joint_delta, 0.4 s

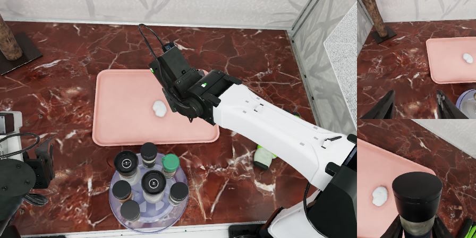R joints 41 97 78 -41 32 10, 368 -98 164, 67 -12 -73, 24 -90 37, 37. L joints -56 35 43 -53 -44 -35, 197 225 218, 86 -2 -52, -3 -100 0, 56. Camera 7 -1 711, 43 -11 -89, -6 -99 10

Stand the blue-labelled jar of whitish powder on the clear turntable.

R602434442594606558463 L500498500505501500499
